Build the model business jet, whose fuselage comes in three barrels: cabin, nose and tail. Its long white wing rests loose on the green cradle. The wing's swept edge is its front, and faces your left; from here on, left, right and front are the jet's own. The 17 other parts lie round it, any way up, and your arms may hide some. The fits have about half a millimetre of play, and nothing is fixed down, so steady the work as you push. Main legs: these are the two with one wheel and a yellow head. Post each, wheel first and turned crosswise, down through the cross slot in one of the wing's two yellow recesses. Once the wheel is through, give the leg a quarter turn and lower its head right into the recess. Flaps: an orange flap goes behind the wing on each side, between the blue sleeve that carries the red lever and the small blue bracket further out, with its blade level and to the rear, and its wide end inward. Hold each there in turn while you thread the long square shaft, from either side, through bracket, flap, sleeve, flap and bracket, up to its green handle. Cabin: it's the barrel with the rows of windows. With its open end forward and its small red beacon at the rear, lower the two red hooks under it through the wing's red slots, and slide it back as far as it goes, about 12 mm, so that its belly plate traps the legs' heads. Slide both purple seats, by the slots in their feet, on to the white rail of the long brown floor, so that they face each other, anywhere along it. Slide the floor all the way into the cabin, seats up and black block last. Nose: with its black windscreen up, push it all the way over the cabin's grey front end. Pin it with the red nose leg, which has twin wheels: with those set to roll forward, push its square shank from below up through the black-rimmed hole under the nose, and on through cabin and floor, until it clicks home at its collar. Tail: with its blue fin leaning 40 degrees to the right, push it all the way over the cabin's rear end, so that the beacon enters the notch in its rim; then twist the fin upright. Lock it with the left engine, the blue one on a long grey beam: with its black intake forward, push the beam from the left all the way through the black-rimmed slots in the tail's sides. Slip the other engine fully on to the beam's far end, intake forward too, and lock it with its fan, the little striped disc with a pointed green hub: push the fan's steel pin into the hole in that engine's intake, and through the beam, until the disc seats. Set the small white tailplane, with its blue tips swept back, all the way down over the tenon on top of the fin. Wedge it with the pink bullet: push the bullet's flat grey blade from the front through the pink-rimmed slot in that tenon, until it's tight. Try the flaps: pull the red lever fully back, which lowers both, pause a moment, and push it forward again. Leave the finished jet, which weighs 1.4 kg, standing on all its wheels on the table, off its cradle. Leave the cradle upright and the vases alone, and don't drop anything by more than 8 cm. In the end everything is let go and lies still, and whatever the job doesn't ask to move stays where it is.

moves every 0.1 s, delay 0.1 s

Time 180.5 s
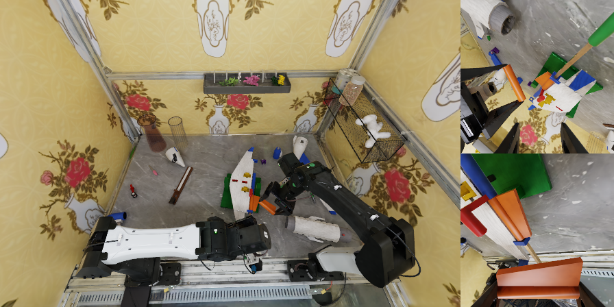C550 R536672322447584489573538443072 L519661306538570560417555488039

R483468489496506512490 L508481510507492486500
R484468492497505512490 L507482509506492487500
R484466493499504512490 L507483508506493487500
R485466495501503512490 L507483508505493488500
R487467497502503511490 L506485507505494489500
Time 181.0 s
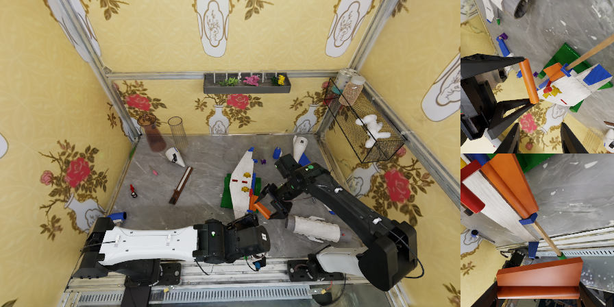C550 R531668318441579484566536434072 L520658307540563566423562487039

R488468498503502510490 L506485507504494489500
R488469498504502510490 L506486506504495490500
R488469498504501510490 L505486506504495490500
R489469498504501510490 L505485505504495490500
R492471499505501509490 L505487505503496491500
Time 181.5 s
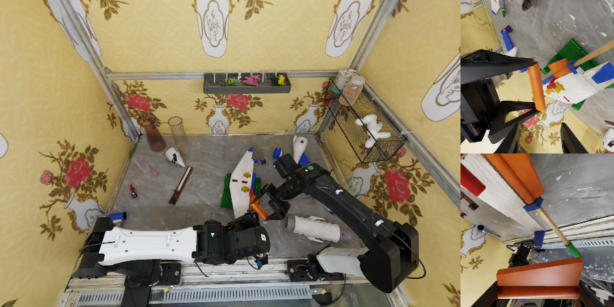C550 R528666317437575482562536430072 L520656309540559570426566487039

R494473500506500508490 L505488504503496492500
R495474501507500507490 L504489504502497492500
R496475501507499507490 L504490504502497493500
R496475501507499507490 L504490503502497493500
R497475501507499507490 L504491503502497494500
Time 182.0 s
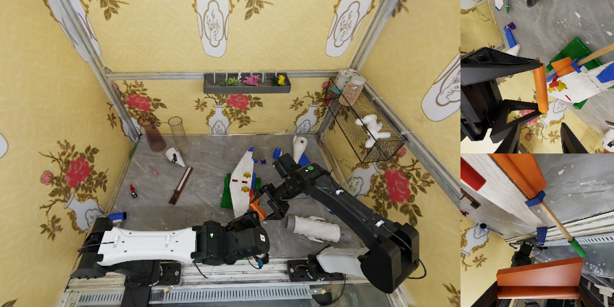C550 R527664317435574483561537429072 L521655309541557571429569487039

R497479500506499506490 L503493502501498496500
R499488499504499503490 L502496501
R500497500 L501498500
L501498500
hold
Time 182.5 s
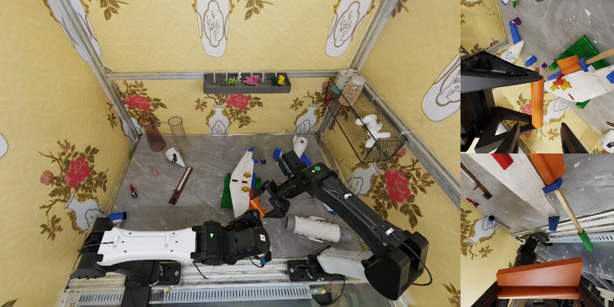C550 R526658317431571487559544432072 L522654310542554573431571486039

hold
hold
hold
hold
hold
hold
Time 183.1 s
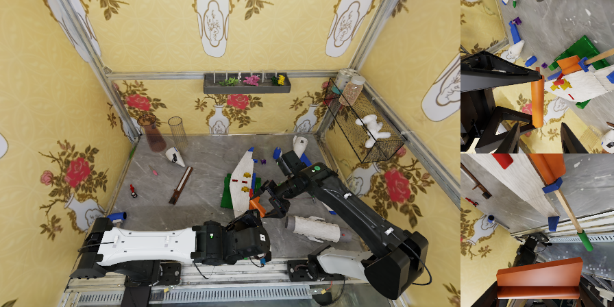C550 R526659317432572486559544432072 L522653310542554573432572486039

hold
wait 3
L504506507
L507510513
L510512516500500501500
L511515517
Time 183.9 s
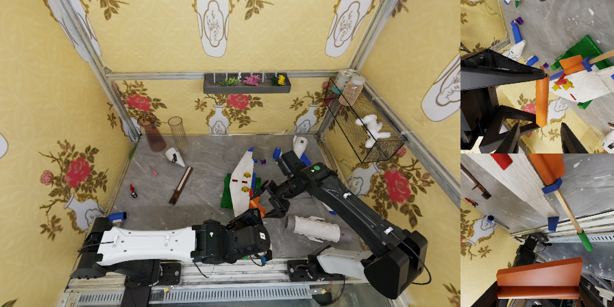C550 R526659317432572486559544432072 L522653312542554573433573486039

L511517512
L510516509
L509515508
L508516509
L508518509
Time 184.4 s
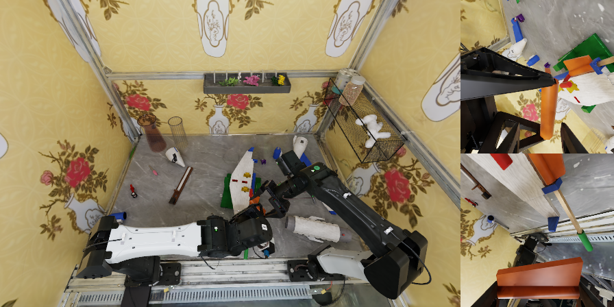C550 R526659317432572486559544432072 L525654315542553573433573486039

L507519509
L506518508
L505517506
L503517504
L502517502500500503500
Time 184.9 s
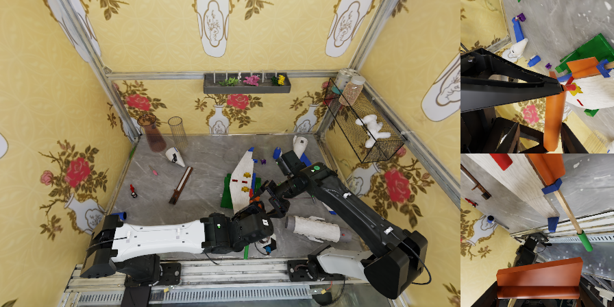C550 R526659317432572486559544432072 L526655317543553573434573486039

L501516502500500503500
L501517502499500503465
L501517502499500503465
L504510502500500501483
R497498497 L505505501500501500492
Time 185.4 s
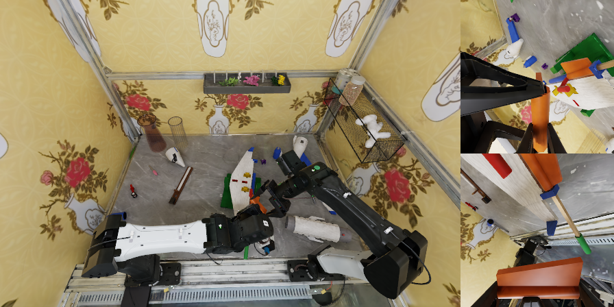C550 R527659318434574488560543432072 L526658318541554574431571485013

R496497496499499503490 L504504501500501500492
R496496496498499504490 L504504500500501500493
R495496495498499504490 L503503500
R495496495498499504490 L502503500
R495496495498499504490 L502503500
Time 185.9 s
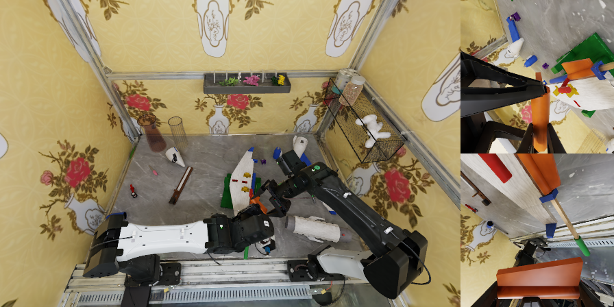C550 R528660318434574489560543432072 L526658318541553574432572486013

R495496495498498504490 L502502500
R495496495498498504490 L502503500
R495496495498498504490 L502502500
R495496495498499504490 L502502499
R495496495498499504490 L502502500
R495496495498499504490 L502502500
R495496495498498504490 L502502499
R496496495498498504490 L502502499
R496496495498498504490 L502502499
R496496495498499504490 L502502499
R498498498499499502514 L502502499
R500499500499500501512 L502502499
R501499501500500500509 L502502499
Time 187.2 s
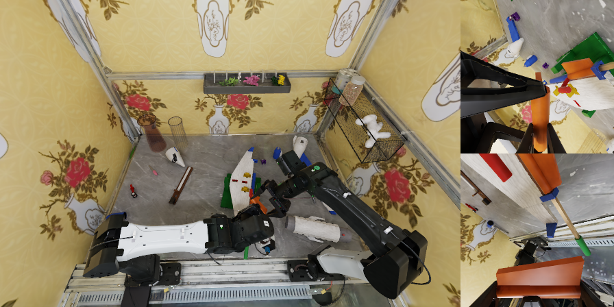C550 R526658316431570485559544432083 L527659318541553574432572486013

R507506507503503495500 L498500499
R518500511504504492500 L496499499
R529493514505505490500 L495498500
R535488514507504490500 L483492493
R537488513507502489500 L471486486500500501490
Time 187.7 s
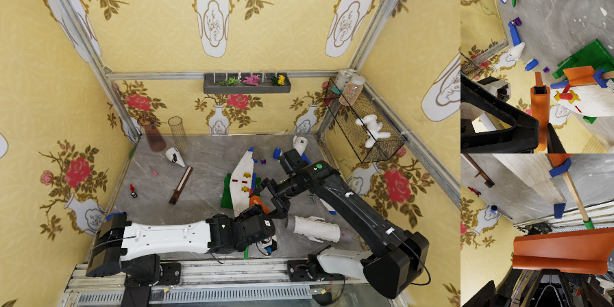C550 R527651317426565485556548432083 L528660318542554573432572486013

R533497508506500488500 L467482485
R525505504509497488500 L463475483499501499490
R518511502513494490500 L461476483498502499490
R515513503515494490500 L463484485498502501490
R513513504518494492500 L461486483496505502490
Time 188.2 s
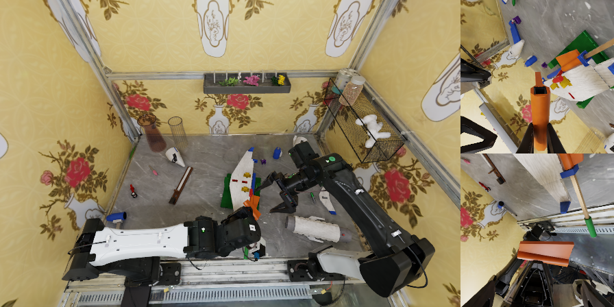C550 R530646317424564486558555440083 L516652312545554571432572488013

R511514503520493492500 L461486481495507502490
R510515505518494492500 L465489482495508503490
R510515508519495492500 L466488481495509503490
R510515511519496492500 L469491483495509504490
R510516510518497492500 L471493483495509505490
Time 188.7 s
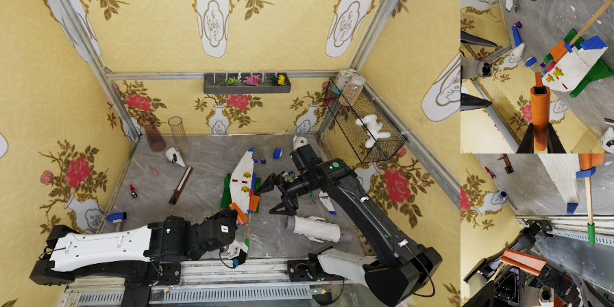C550 R529646315422562489560567456083 L504646306552558563432572490013

R510515511517497492500 L474493485496508504490
R509515511520496493500 L482495489497506503490
R507515511523494494500 L489495493499504502490
R505514510526492496500 L494495495
R504512510528492497500 L496494497
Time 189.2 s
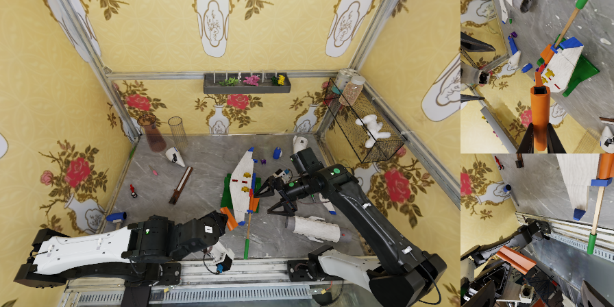C550 R528646314419559490559577476083 L498646303553562558429569491013

R504512512529492497500 L497494497
R503512513530492497500 L497493497
R503511514531492498510 L498493498
R502512514531492498510 L498493499
R502511514531492498506 L499495500
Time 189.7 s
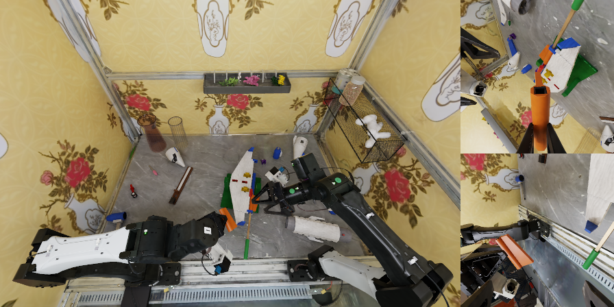C550 R525646312415552492551585508092 L497645302554562558428569492013

R501510515531492499500
R503511516524497497500
R505512517518501494500
R506512517513505493500
R507513517510506492500
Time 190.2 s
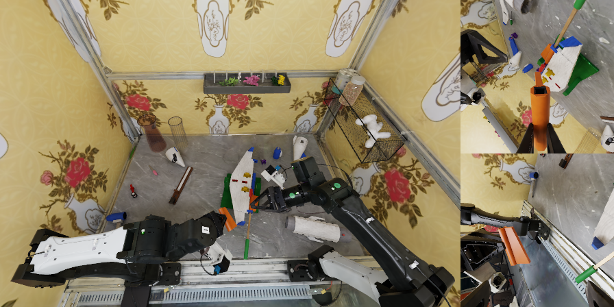C550 R523645311412547491543585530092 L497644302554561558429570492013

R508513517509507491500
R509514517508507491500
R509514517507508491500
R508514516505508491500
R507512514504507492500
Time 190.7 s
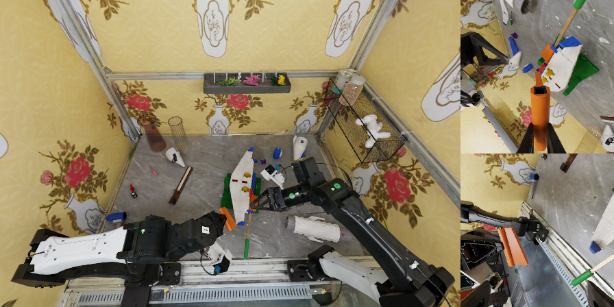C550 R524646312413548493544583534092 L497644302554561558429570492013

R507509512503506493500
R505507509502505495500
R504505506501504496500
R502503503500502498500
R501502501
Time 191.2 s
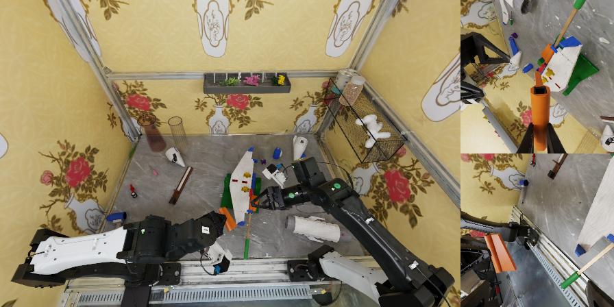C550 R525648315415553499550579535092 L497644302554561558429570492013

hold
hold
hold
R497499498506496502500
R495499497512491504500
R492497496518487506500
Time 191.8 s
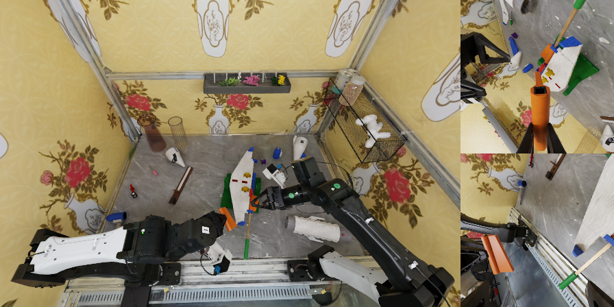C550 R525649315416554500550579537092 L497644302554561558429570492013

R491494496522485508500
R489491495524483509500
R488490493525482510500
R487490492525481510500
R487490491525480510500
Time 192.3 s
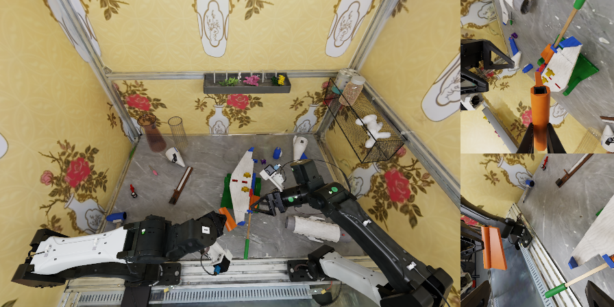C550 R523650315412548499537569562092 L497644302554562558429570492013

R487490491525480510500
R487490491525480510500
R488492491525480510500
R488492491525480510500
R488493491524480510500
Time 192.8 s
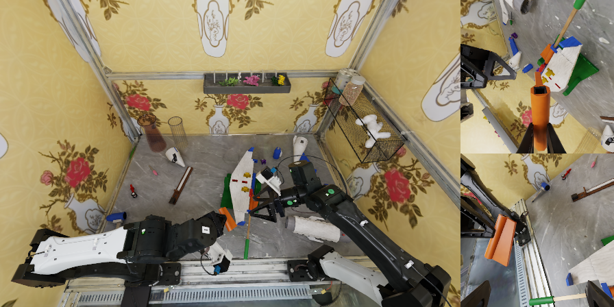C550 R520648313409541494517550585092 L497644302554562558429570492013

R488494491524480510500
R488494491524480510500
R488494490523480510500
R489494490523480510500
R489494490523480509500
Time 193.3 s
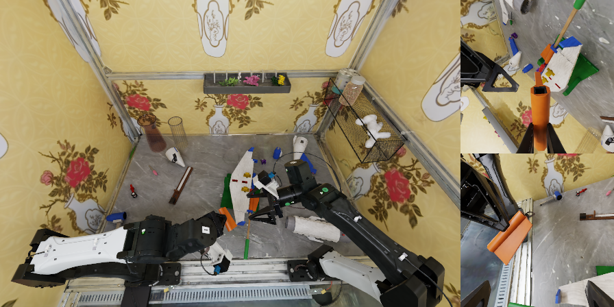C550 R517648312407535486495525597092 L497644302554562558429570492013

R489493490523481510500
R489492490524481510500
R489489490524481511500
R489488490524480511500
R489487491524480511500
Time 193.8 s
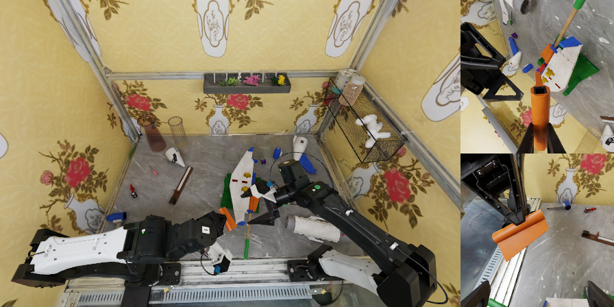C550 R514649311408533478476499597092 L497644302554561558429570492013

R490486490524480511500
R491488489523480510500
R491489488522481510500
R494491489515485508500
R497492489508490505500
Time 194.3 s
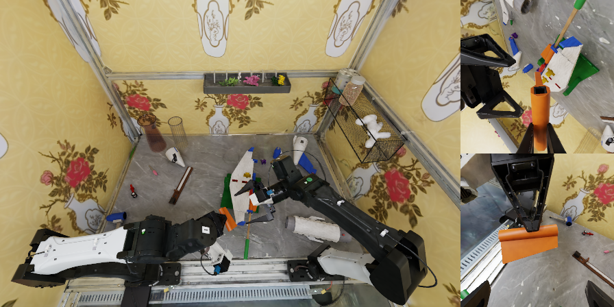C550 R511647310410532469459468586092 L497644302554561558429570492013

R498492491503493504500
R498491492500494503500
R498491492499495502500
R498491493498496502500
R498493494497497502500
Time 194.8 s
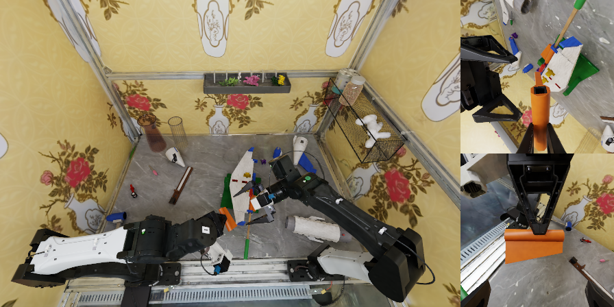C550 R511646309411532467456463582092 L497644302554561558429570492013

R499496496497498501500
R499498497
hold
hold
hold
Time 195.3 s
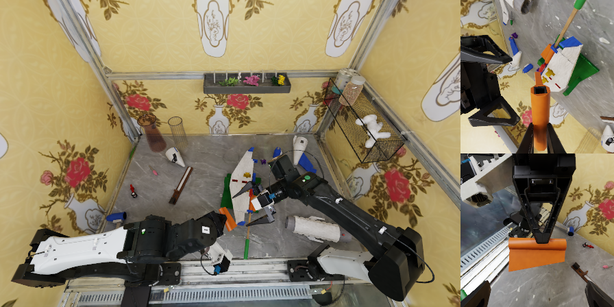C550 R510645307411530464455464582092 L497644302554561558429570492013

hold
R492503497500502498500
R486505494500503497500
R482508493501504496500
R485510498502506495500
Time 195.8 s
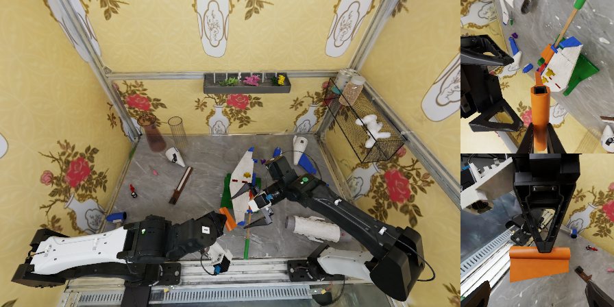C550 R507645304413530462453467582092 L497644302554561558429570492013

R489510503502507496500
R491509505502507497500
R492510504502506498500
R492509503503505498500
R492508503503504499500
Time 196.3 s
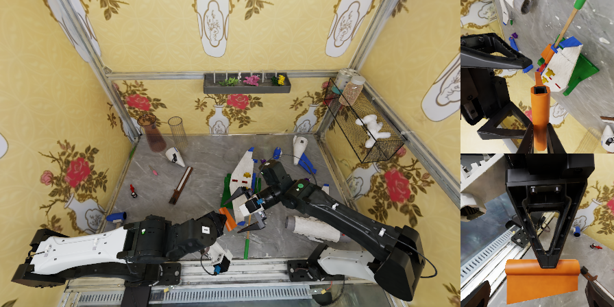C550 R503647302413533464454469583092 L497644302554561558429570492013

R492508504503504499500
R493510504503504499500
R495510505503504499500
R497510506502504498500
R499509506502504498500
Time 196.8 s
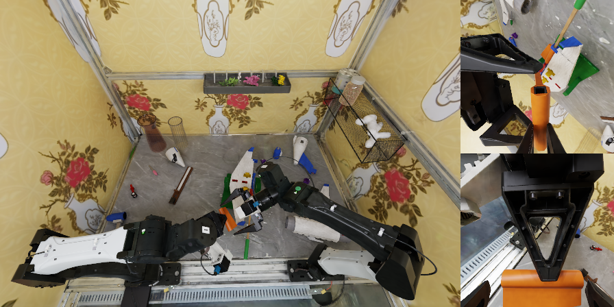C550 R500647302413533464454468583092 L497644302554561558429570492013

R499509506502504498500
R499509505502503499500
R499509505502503499500
R500507504502503499495
R500504503502502499495
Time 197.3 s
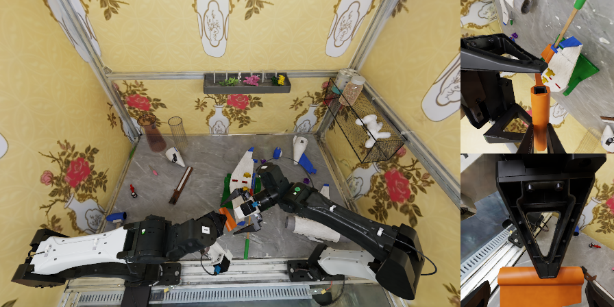C550 R500649302412534466456468584091 L497644302554561558429570492013

R500501502501501500494
R500500500501500500494
R500500500500500500494
R501500499500500500494
R501500499500500500494
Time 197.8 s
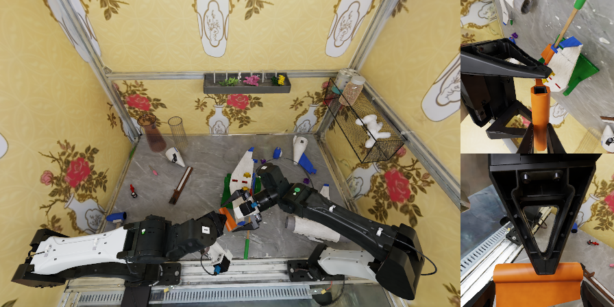C550 R500649303412535468456467584081 L497644302554561558429570492013

R501500499500500500494
R500499499500500501494
R500499499500500501494
R500498499500500501494
R500498499500499500494
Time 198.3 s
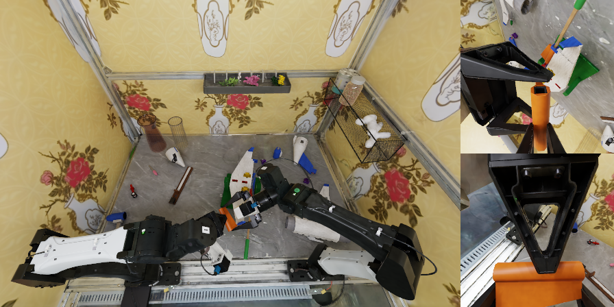C550 R500650303412535468457467584071 L497644302554561558429570492013

R501498499500499500494
R501498499500499500495
R501498499500499500495
R501498499500499500507
R501498499
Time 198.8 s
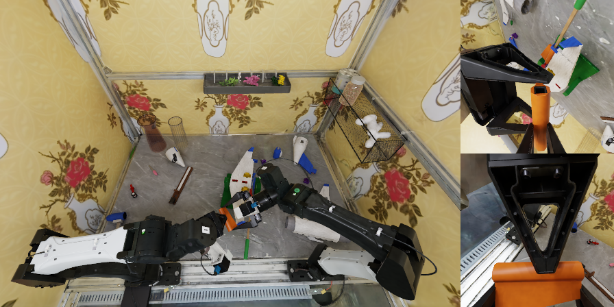C550 R500650303412535468457467584070 L497644302554561558429570492013

R501498499
R500498499
R500498499
hold
hold
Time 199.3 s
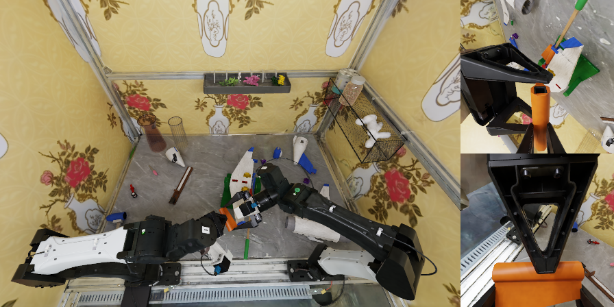C550 R500650303412535468456468584070 L498644302554561557429570492013

hold
L499500500500499500514
L499500500500499500512
L499501501500499500510
R499498501
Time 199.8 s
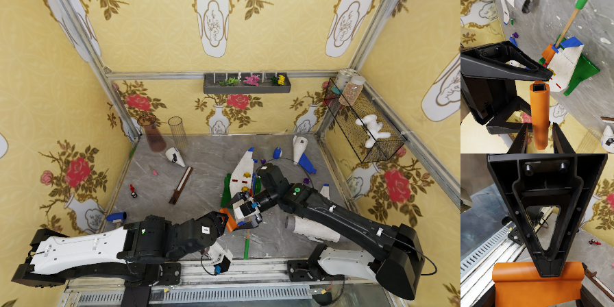C550 R501650302412535467456468584070 L497644302554561558429570492024

R499499502 L492494493
R499499502 L485486486
R507503515500504497500 L482482483
R515507527499508494500 L479480485
R522512537497511491500 L478484489499497500500
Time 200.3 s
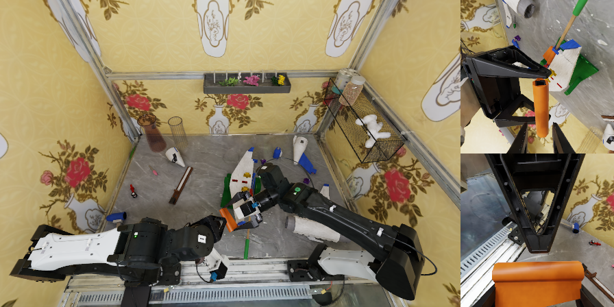C550 R502649305412536469457467584070 L495639297556560557430571494024

R519516530496509491500 L481491493499497502500
R520521527495508489500 L486495498499497502500
R523522527495508488500 L490499501499497501500
R526522534495510487500 L493501501
R522520526495508489500 L495500501
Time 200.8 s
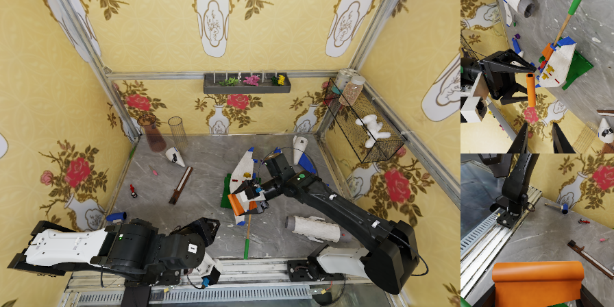C550 R509652319412543480466474590070 L491637295554561557429570493024

R522523525495508488500 L496499500
R524525526495509487500 L496499500
R527527533495511486500 L497499500
R523524527495509488500 L498499500
R523525525495508487500
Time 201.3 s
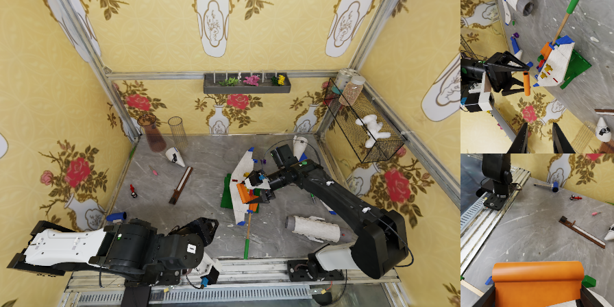C550 R517657331415552488474481595070 L490637295554562558429570492024

R525526527495509487500
R529528533495510486500
R525525525495509488500
R524526523494508487500
R525527524494509487500
